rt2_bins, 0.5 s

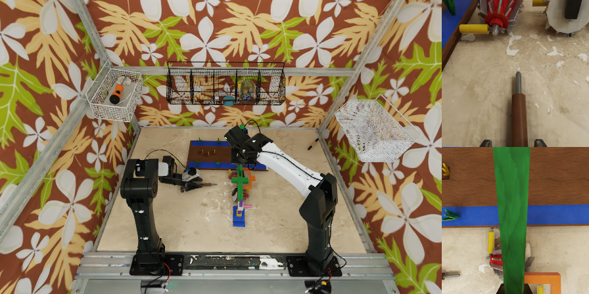R 388 -32 182, 48 0 -88, -3 -100 -1, 10. L 351 163 18, 5 -91 -41, -100 -5 -2, 32. Camera -109 64 874, 63 0 -78, 0 -100 1

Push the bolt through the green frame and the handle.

0 128 128 128 128 128 128 255 128 125 120 128 128 128 165
